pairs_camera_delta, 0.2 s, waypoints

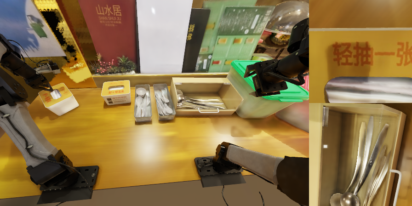R 378 -73 418, 17 15 97, 13 98 -17, 70. L -576 -87 579, 9 51 86, 72 56 -41, 45. Camera 543, 3 -65 -76

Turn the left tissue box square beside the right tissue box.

R: position x=+0 y=+0 z=+0 rotation rx=+0.0 ry=+0.1 rz=+0.1 | L: position x=+5 y=+8 z=-1 rotation rx=-1.5 ry=+1.6 rz=-1.3 grip=-1
